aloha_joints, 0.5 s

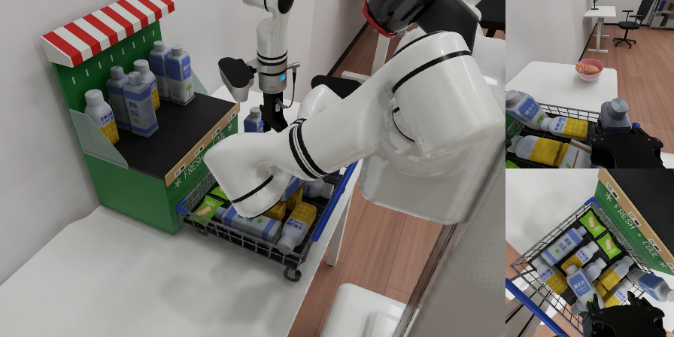R joints 93 91 -142 -77 91 91 -330, 294 -57 230, 0 -14 -99, 78 -62 9, 61. L joints -51 -108 155 114 -24 -51 -32, 171 -143 180, 12 -69 -72, -99 -16 -1, 46. Camera 6 646 783, 33 -68 -65, -90 -44 0
[-0.882, -1.885, 2.712, 1.984, -0.423, -0.894, -0.560, 0.75, 1.620, 1.590, -2.476, -1.342, 1.593, 1.584, -5.758, 0.99]

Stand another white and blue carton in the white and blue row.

[-0.958, -1.855, 2.621, 2.091, -0.496, -0.996, -0.593, 0.04, 1.620, 1.590, -2.476, -1.342, 1.593, 1.584, -5.758, 1.00]
